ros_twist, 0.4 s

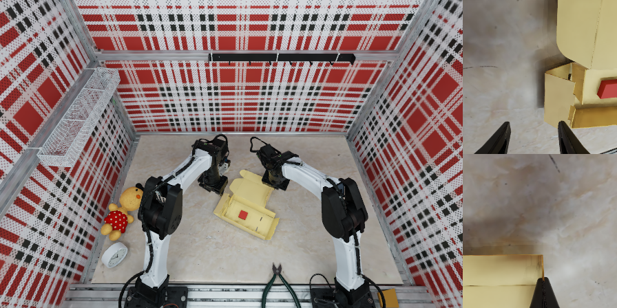R 410 -126 66, 26 -15 -96, -45 -89 1, 1. L 361 127 89, -6 -8 -99, -47 -88 10, 50. Camera -96 57 911, 62 1 -78, 1 -100 0

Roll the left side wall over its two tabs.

right_twist: {linear: {x: 0.000, y: 0.000, z: 0.001}, angular: {x: 0.00, y: 0.00, z: 0.00}}
right_gripper: {position: 0.000}
left_twist: {linear: {x: -0.020, y: -0.025, z: -0.041}, angular: {x: -0.37, y: 0.20, z: 0.03}}
left_gripper: {position: 0.076}
